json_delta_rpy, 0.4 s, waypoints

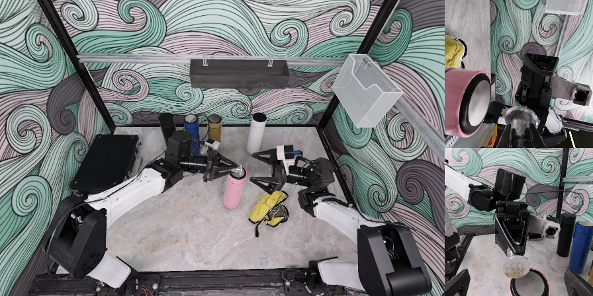R 277 -104 286, 19 98 8, 98 -18 -4, 93. L 288 -33 268, 0 -98 -19, 12 -19 97, 18. Camera -94 21 828, 64 -3 -77, -2 -100 2

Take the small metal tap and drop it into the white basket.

{"right": {"position": {"x": 13.2, "y": 49.7, "z": 6.0}, "rotation": {"roll": 0.0, "pitch": 1.4, "yaw": 1.2}, "grip": 0.95}, "left": {"position": {"x": 0.4, "y": -1.1, "z": 29.0}, "rotation": {"roll": -4.7, "pitch": -5.5, "yaw": -3.1}, "grip": 0.00}}
